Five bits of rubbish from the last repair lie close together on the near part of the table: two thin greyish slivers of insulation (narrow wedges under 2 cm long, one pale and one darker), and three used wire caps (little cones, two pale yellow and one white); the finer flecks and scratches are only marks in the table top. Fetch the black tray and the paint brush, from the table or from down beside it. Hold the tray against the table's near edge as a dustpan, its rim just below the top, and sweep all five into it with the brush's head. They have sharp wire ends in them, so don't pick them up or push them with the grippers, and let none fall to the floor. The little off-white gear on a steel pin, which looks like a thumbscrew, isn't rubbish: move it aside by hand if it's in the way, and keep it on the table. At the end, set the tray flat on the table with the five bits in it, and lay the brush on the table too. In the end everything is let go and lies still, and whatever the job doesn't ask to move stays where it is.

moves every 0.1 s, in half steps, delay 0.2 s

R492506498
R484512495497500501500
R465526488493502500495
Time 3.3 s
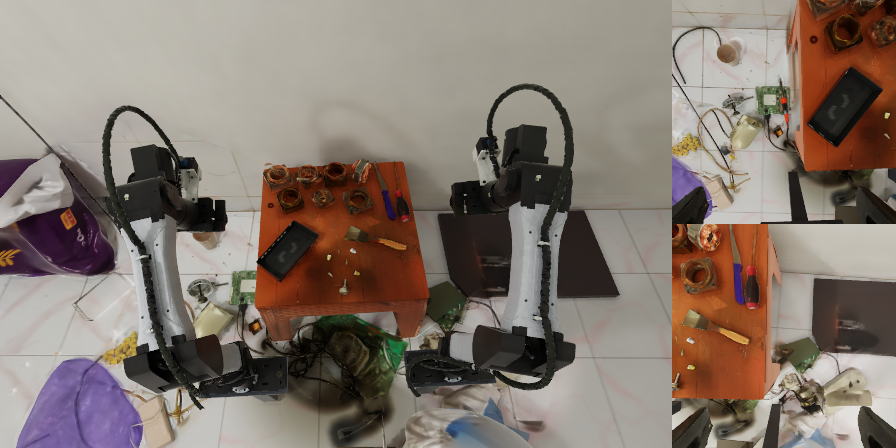C559 R573662358495588548600502507093 L429666353501590544600498503093

R451530485493504500495
R442538479491508499494
R442538479493512500500
R444540480493514500494
R443540482493514500495
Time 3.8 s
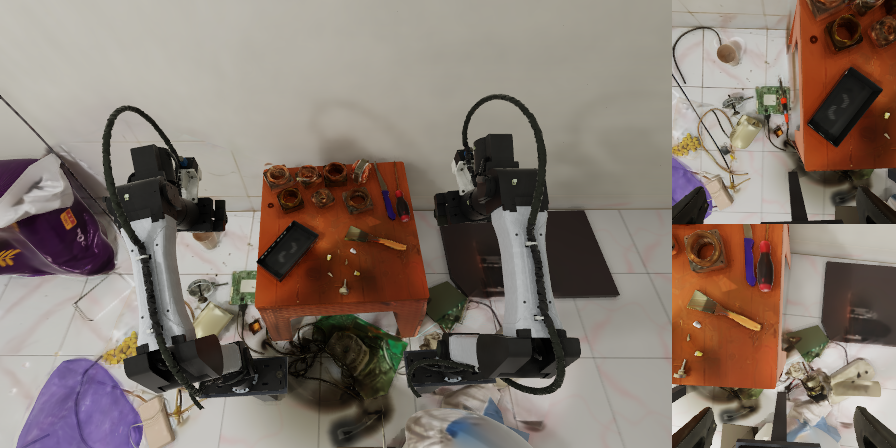C559 R562671354494592538599502510086 L429666353501590544600498503093

R443540482494516499493
R442540484494516499495
R444542485493518500494
R445542486493518500500
R443548487490518501493
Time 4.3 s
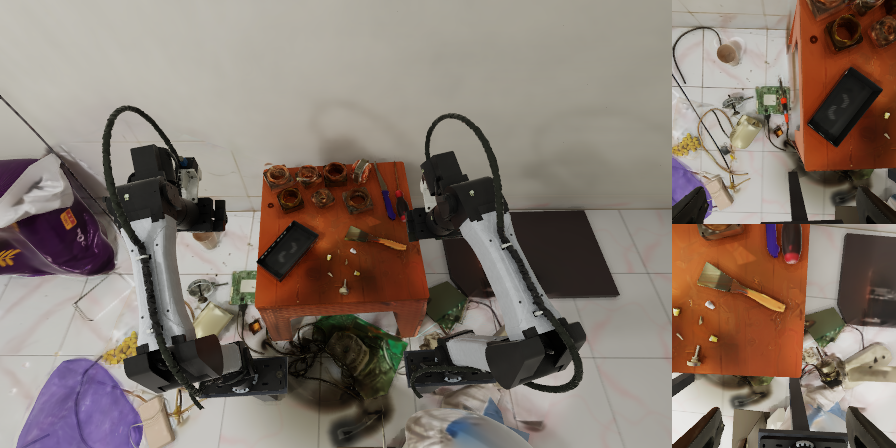C559 R548680348496595530600502509076 L429666353501590544600498503093

R440552487488516500495
R438552486488516500494
R438552486488516500500
R438550484488514500493
R438552484488514500495
